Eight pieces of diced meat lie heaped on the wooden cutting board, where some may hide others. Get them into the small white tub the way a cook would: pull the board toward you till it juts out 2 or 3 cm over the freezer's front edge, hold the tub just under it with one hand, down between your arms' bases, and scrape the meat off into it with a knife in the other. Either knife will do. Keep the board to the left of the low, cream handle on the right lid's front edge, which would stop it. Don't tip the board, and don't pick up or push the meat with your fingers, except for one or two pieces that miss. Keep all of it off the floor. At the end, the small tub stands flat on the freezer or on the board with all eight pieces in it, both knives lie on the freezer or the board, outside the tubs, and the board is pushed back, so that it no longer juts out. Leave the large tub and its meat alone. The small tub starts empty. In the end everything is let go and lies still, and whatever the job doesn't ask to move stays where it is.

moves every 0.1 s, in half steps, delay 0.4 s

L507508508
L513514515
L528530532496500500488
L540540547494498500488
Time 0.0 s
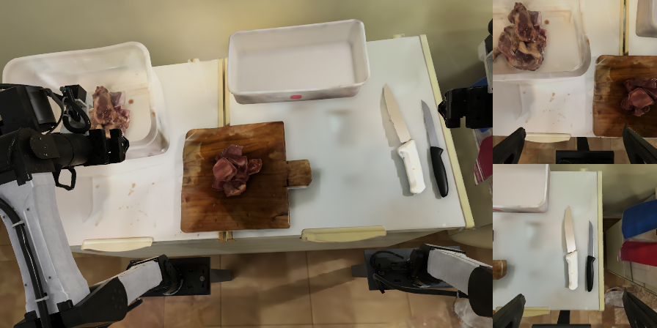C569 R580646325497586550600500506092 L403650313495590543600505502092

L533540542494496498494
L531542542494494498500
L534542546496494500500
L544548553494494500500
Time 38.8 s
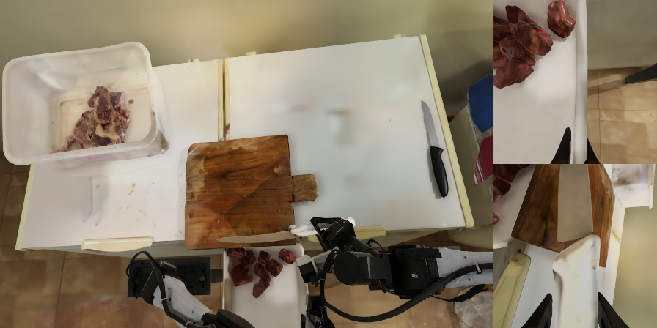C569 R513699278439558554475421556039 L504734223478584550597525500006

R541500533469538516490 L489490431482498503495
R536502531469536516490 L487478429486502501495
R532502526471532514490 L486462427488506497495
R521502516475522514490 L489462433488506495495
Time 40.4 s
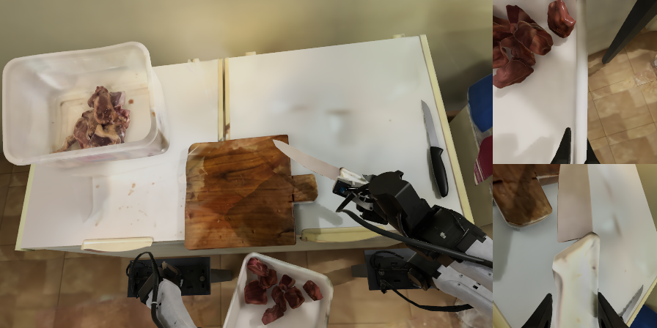C569 R540696301472576559538452579039 L506707201501588548593516468006

R515506519479520516490 L516416527499518486495
R515510515479520516490 L521416539499518486495
R515512513479520516490 L519424545501516488495
R515516511482522521490 L523430560503516490495
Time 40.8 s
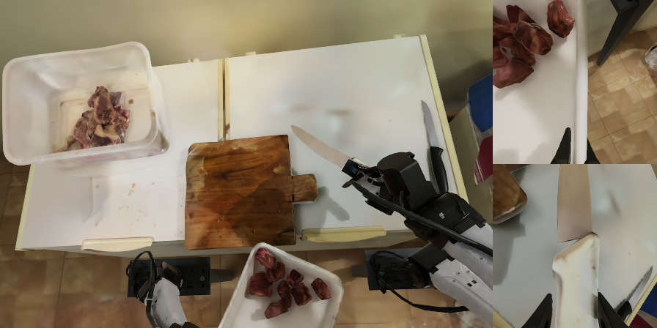C569 R547697306481582554554462575039 L505695203509586549589515457006

R515520509484524525490 L521438569505516492495
R510520505486520525490 L519448567505514492495
R508524505488520527490 L520456573508514493495
R510530503486522527490 L522464577508516493495
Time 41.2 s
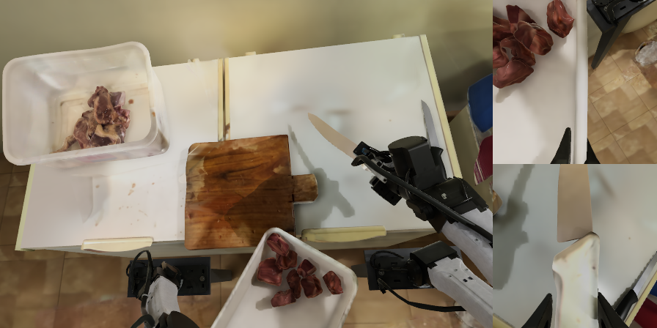C569 R552697310485585550565470570039 L506685208516586548585513448006

R508534499486520527490 L522470573506514494495
R510542493482520527490 L518470581508516493495
R512548493482522529490 L518470585508516493495
R509550489482520527490 L516472581508514493495
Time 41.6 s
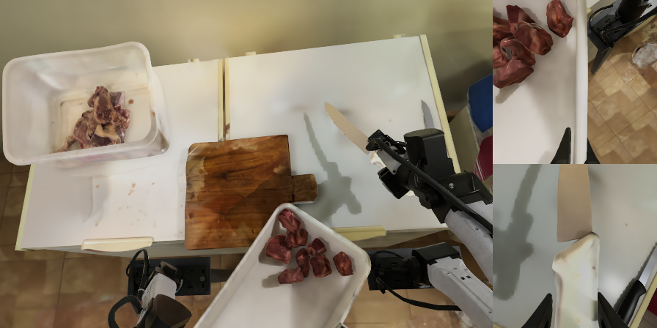C569 R557699314486586549579480558039 L509676220521585548579514441006

R507550487482520529490 L516476583508514493495
R507546489482520529490 L516480583506516494495
R507546489482520529490 L516482579506514494495
R505546490482520531490 L512484583506516494495
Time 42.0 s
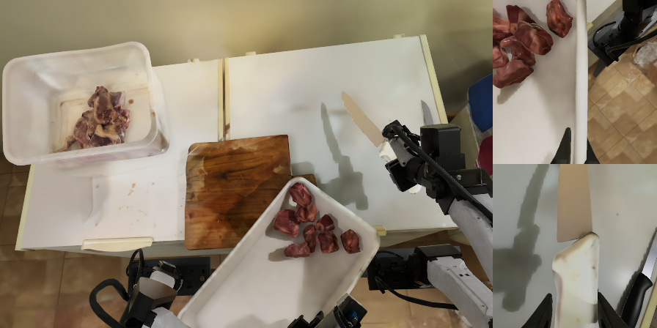C569 R562701317485586548588490546039 L510673233523585548574516435006

R505546490484522531490 L514484585507516491495
R503544488484522531490 L514484581505516492495
R499544486484518529490 L512484583507516491495
R497544486486516527490 L514486585505516490495
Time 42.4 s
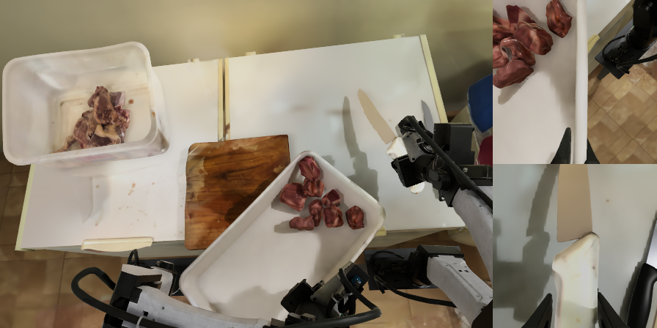C569 R567705318483587547595501532039 L511672247525585547569518430006

R495544486488512525490 L516484579505516490495
R489544483490508523490 L514484581505516490495
R482544479489502519490 L516484581505518488495
R478540478491498517490 L518480577505516484495
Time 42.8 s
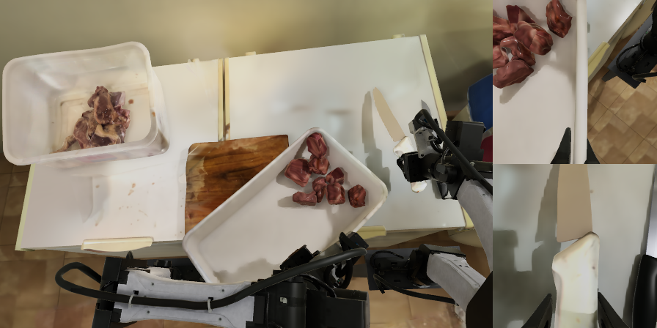C569 R572708320482587546598511518039 L511673260527585545563520425006

R478540478491496515490 L518480577505516484495
R480544473491496513490 L518478579505518482495
R480546471491496513490 L522476575505516482495
R479550467489496513490 L522476577506518479495
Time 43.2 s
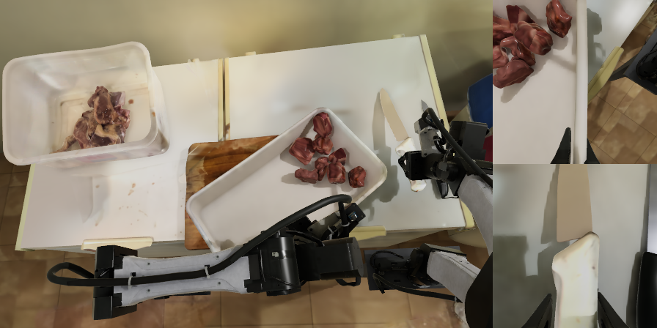C569 R573711321481587545598516511039 L510676274528586543556522420006

R479552467487496513490 L526476578506518479495
R479550465487496513490 L528478572504518478495
R479546465489496511490 L528482574504518480495
R479544465489496511490 L532490580502518480495
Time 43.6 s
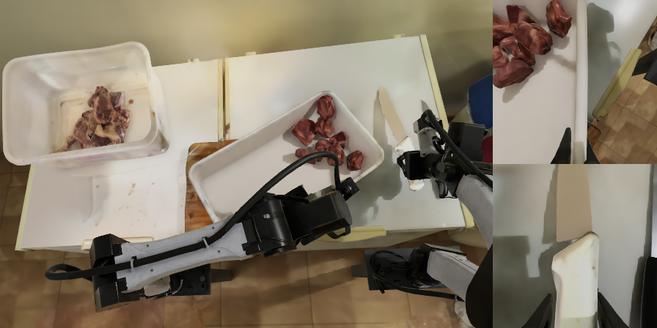C569 R573714323480586547598517512039 L509678288529586541549523416006

R479542465489496511490 L536494574502518480495
R479540465487496511490 L538498575500520480495
R479536465487496511490 L542490579502522476495
R479534465489496511490 L548480575504522474495
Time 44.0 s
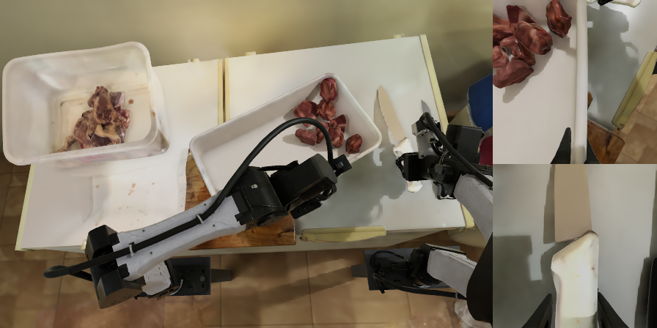C569 R573716323480586547598517512039 L507678298532586540544524413006

R479530467489496511528 L550472582506522469495
R479530467489496511528 L555464588508522467495
R484522473491496511524 L561454592509522463495
R488500477494498506500 L561450596511522463495
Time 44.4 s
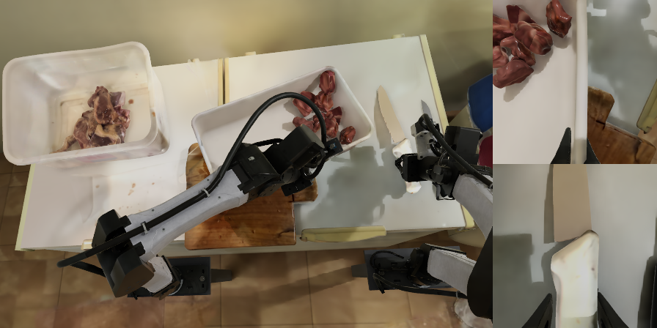C569 R573718322479586547598517511039 L504684310532588536537524410006

R495480480 L560450598509524461495
R499470482 L559452596509524461495
R505450486 L558454598509524461495
R507434485508498499500 L555456596509526461495
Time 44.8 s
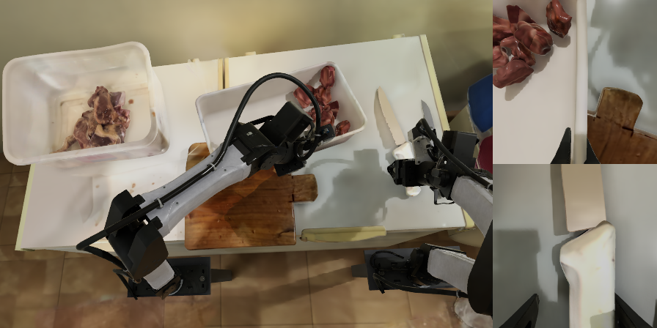C569 R571721319476587543597521511065 L501691323532590531528522407006

R508422493512498497500 L557454594509526461495
R509426511518496495500 L555454594509528459495
R509436515518496495500 L557454596509528459495
R509448511514496495500 L557452592511528457495
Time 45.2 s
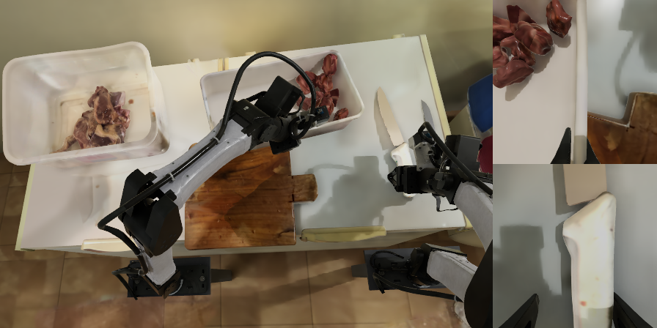C569 R570719313474589538597524509065 L500694335534590528522521405006

R509460515512496495500 L557454592511528457495
R509466519512496495500 L555460590509528457495
R507472519512496495500 L554464580507526457495
R507474517510498495500 L555476566505522460495
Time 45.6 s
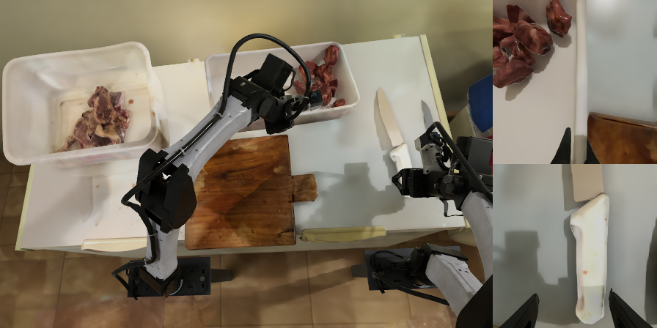C569 R571711309474589538596525509065 L498699351537590524513520403006

R507474519510498495500 L554482548503520460495
R507474519510498497500 L557480532501516462495
R505480516510498497500 L557486516499512462495
R503490508506498498500 L557492508499508464495
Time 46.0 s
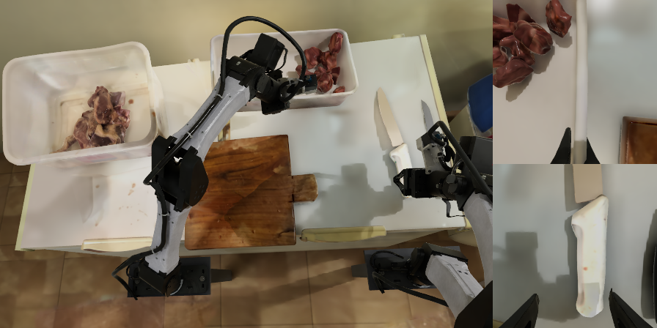C569 R571709309474588538596525510065 L497701364541589522505522403006

R500494504 L556498504497508464495
L552498500495508466495
L546498497496506470495
L544502497496506470495
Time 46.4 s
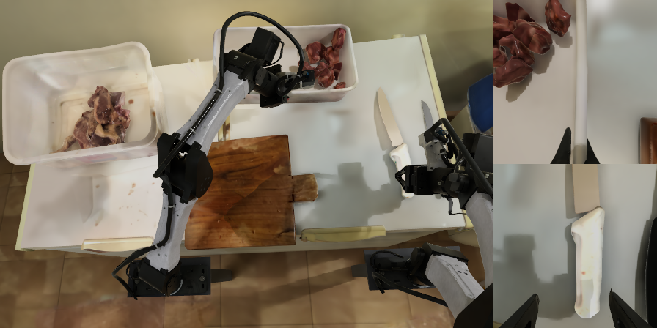C569 R572707311474587541597523511065 L497703369544587522501524403006

L540504497496504472495
L538502495494504476495
L536500493494504478495
L536496493496504478495
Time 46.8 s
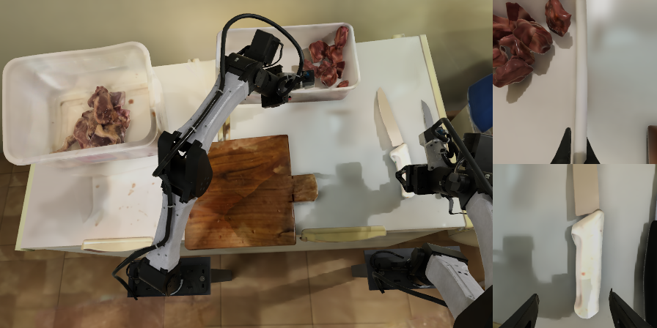C569 R572706311474587542597523512065 L498705370548585522501524403006

L536496493496504478495
L536494493496504478495
L536488493496504480495
L536486495496504478495
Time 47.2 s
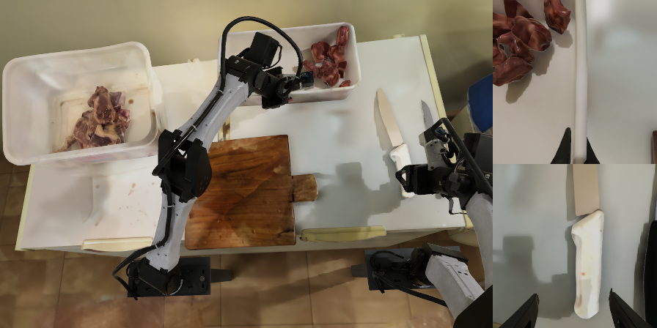C569 R572706311474587542597523512065 L499707371549584521501524403006

L534484495496504480495
L532484494496504480495
L530482494497504482495
L527482492497504484495
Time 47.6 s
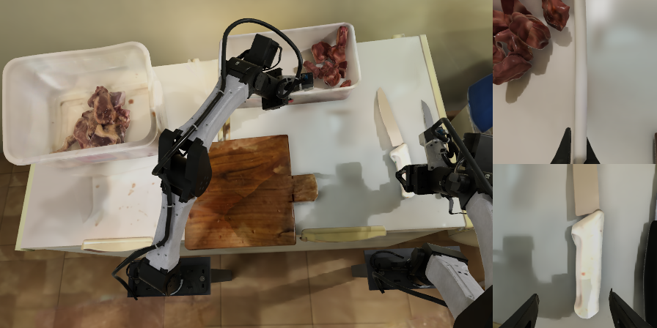C569 R572706311474587542597523512065 L499709371550584521501524403006

L525482490495506486495
L523482490497506486495
L521482492497506486495
L517484493497504490495
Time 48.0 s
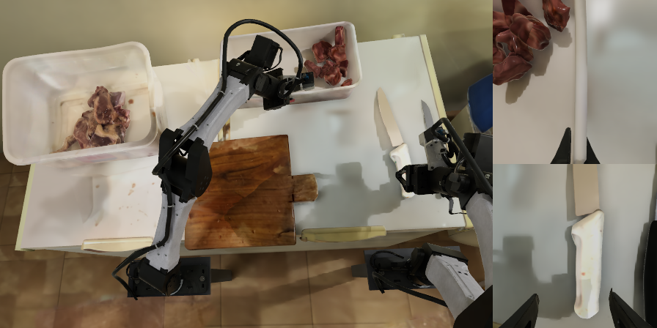C569 R572706311474587542597523512065 L500709371551583522503524403006

L512486495499504492495
L506488500
L502490502
L502492502
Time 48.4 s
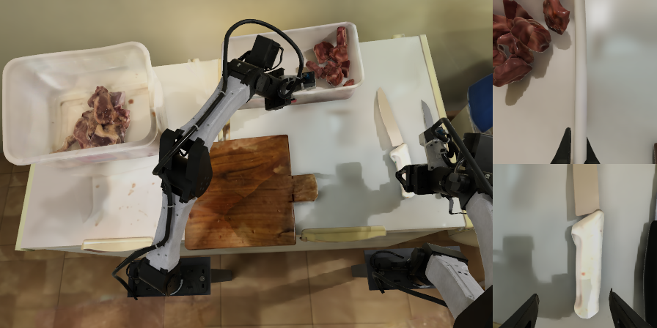C569 R572706311474587542597523512065 L501709371554582521503523403006

L502492502
R486496497500498498514 L502498502
R469490494498498496514 L500502502
R447482490498496494508 L500504502500500498537
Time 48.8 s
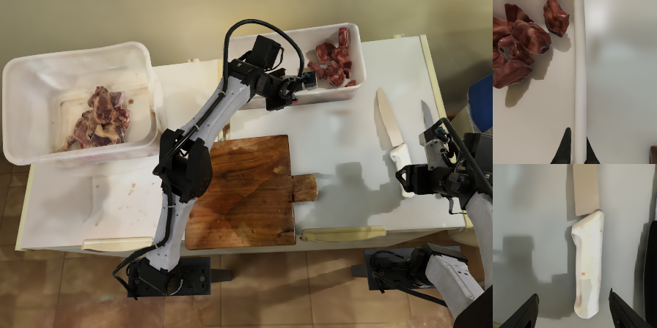C569 R572706311474587542597523512065 L503708370556581519502522402006

R435478485493498492500 L498506500500500500537
R435478483491502493500 L488514497497498508523
R437480485491506491500 L476526498497494514500
R437480485491508491500 L472534500495492516500
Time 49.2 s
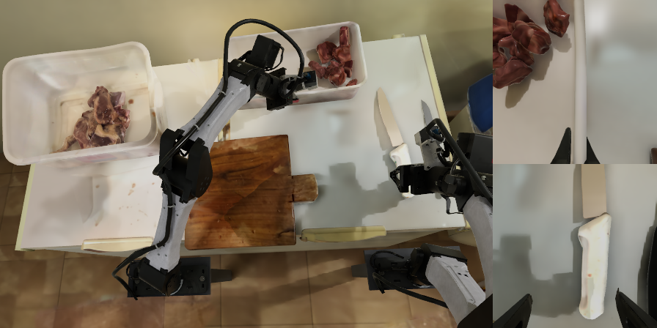C569 R568705311474587543597521516078 L504707370558579520502523403012

R437478485493508488500 L470542498495492518500
R463488491493512490500 L470542498495492518500
R463490493493512488500 L472540500495492516500
R455492487491508487500 L476536500495492514500
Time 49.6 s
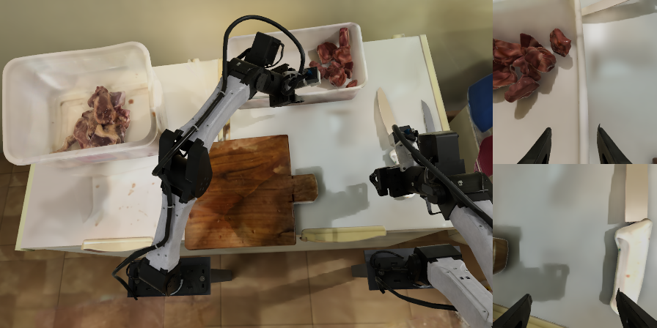C569 R554700309474588539596518523079 L507704371564574519500525403042

R437484487493504486500 L482528501497494510500
R462490495495508490500 L488520501498496506500
R463498487495512490500 L486504499
R454504475493512488500 L484488495
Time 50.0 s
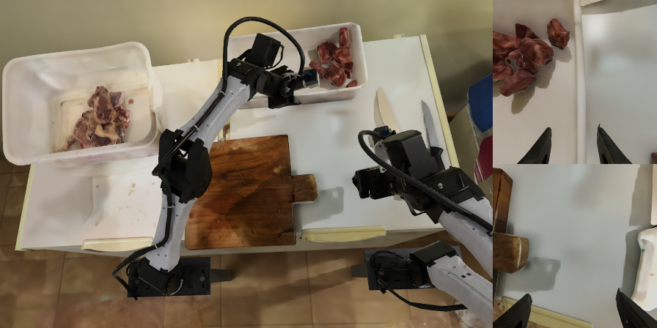C569 R544696306476590537596515526079 L505706370560577519501523403042

R441506468493510486500 L484472495
R443512466495516488500 L475450492
R447520460495518488500 L467432492
R449524456495522490500 L461422493506500496500
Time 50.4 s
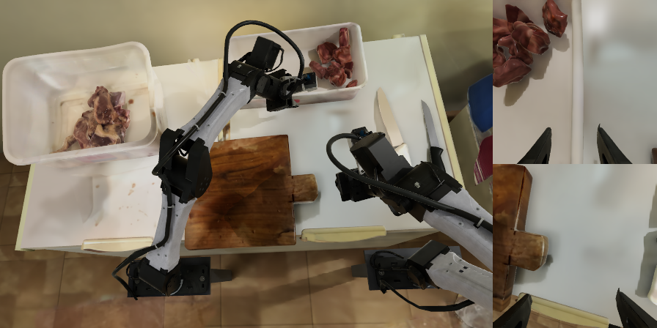C569 R533693304479591534595512528079 L503709369557580519501522402042

R472520472497520492500 L474438496506502496500
R470518472497520492500 L473446492502500496500
R463520467497520490500 L469452486500498496500
R446524454495518490500 L461446483498496496500
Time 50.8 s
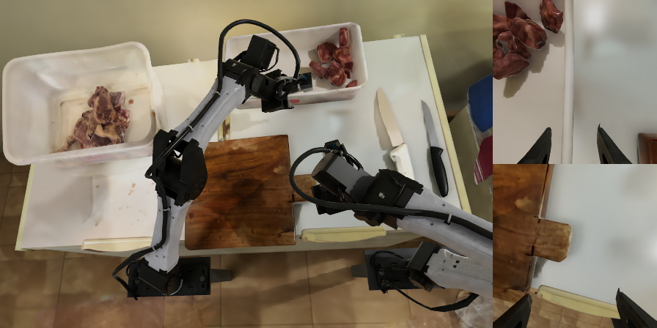C569 R521694296482593531596509528079 L499704367555581518502521402042

R468522468497516490500 L471448490502498494500
R468520470499518492500 L469452488502490494500
R461522467499516490500 L462464479496484496500
R449526456497516490500 L454466475494478498500
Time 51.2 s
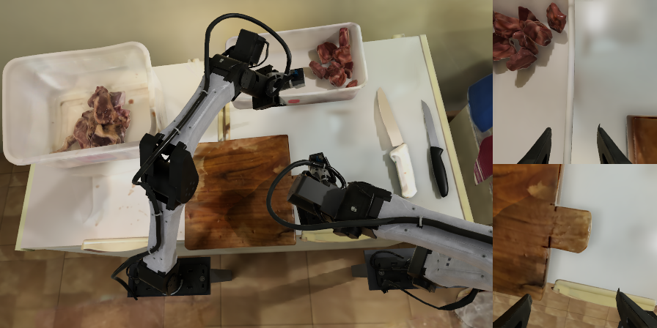C569 R512696290486595529597507523079 L494697365554582519503521402042

R468524468499514490500 L465468489498480496500
R468522468499516492500 L461468491498474498500
R459522465499514492500 L457472485494470498500
R448528454499514490500 L446474480490464501500
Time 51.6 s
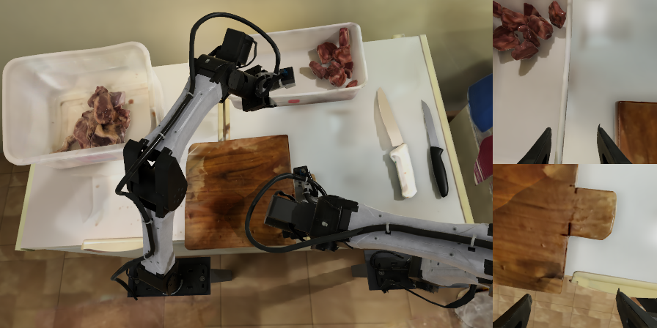C569 R504698283489596527598506519079 L487692361553582520507520402042

R468526468499512490500 L459474491494472498500
R468526468499514490500 L459474489496470498500
R461526463499514490500 L452480482492468499500
R446530450497512490500 L444478478492464501500
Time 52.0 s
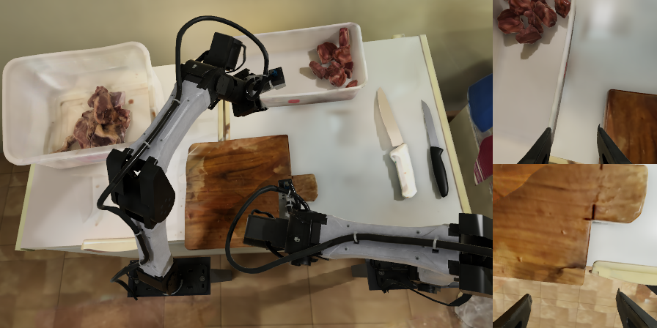C569 R496700277491596525599505515079 L482689358550583523516518403042

R467528464497510490500 L459476491496472498500
R466534473497510490500 L457476487494470498500
R456540473499510490500 L450482478490466501500
R445548468499508490500 L442482472488462501500
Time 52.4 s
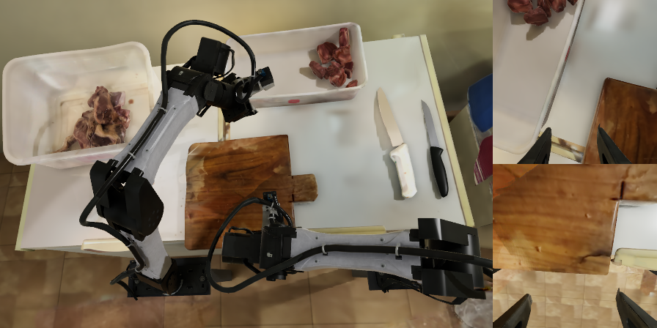C569 R486702270494597524599503511079 L474686353545585527531514406042

R450564474499506490500 L434474473490458501500
R453570484499506490500 L430470471490454501500
R467564492499504490500 L440478476490460501500
R482568495501502492500 L438478475490458503500
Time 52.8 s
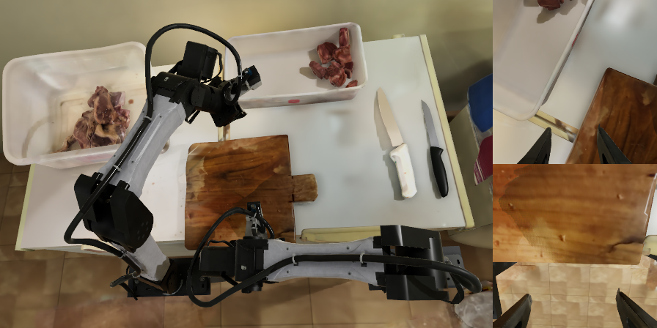C569 R476705265496597522600503507079 L466682349539587531544512411042

R492572499502502494500 L431480469488456503500
R500564500501500492500 L440484476490462503500
R513558511501500488500 L438478477492460501500
R518552525501500488500 L434480473490456503500
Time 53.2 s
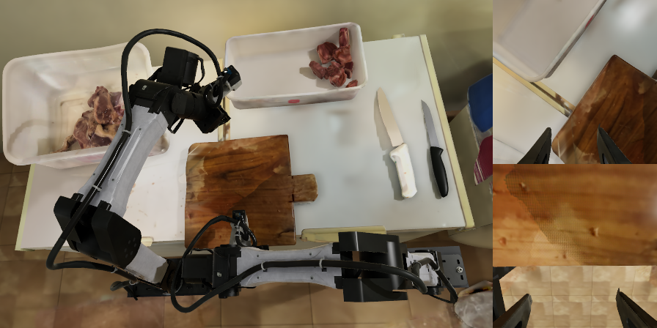C569 R468713262498598521600501505079 L456678343532589534560509420042

R520546525501500488500 L442484476490462503500
R525542540503500486500 L440480476492460503500
R528540552503500486500 L434480471490458503500
R527538544503500486500 L446482480494464500500
